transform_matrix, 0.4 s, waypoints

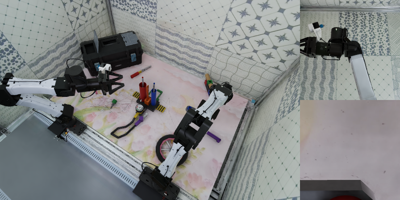R 404 -331 111, 3 17 -98, 0 -99 -17, 36. L 224 50 339, 67 -74 -1, 0 0 100, 53. Camera -131 -339 964, 46 30 -84, 54 -84 0
right matrix: 1.000 -0.004 0.029 0.404 -0.008 -0.985 0.172 -0.331 0.028 -0.172 -0.985 0.111; gripper: 0.036
left matrix: 0.745 0.004 0.667 0.224 0.667 -0.005 -0.745 0.050 0.000 1.000 -0.006 0.339; gripper: 0.053

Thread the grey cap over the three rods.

right matrix: 0.994 -0.034 0.108 0.375 -0.087 -0.840 0.536 -0.247 0.073 -0.542 -0.837 0.165; gripper: 0.000
left matrix: 0.756 -0.002 0.655 0.222 0.655 0.003 -0.756 0.049 -0.001 1.000 0.003 0.340; gripper: 0.054
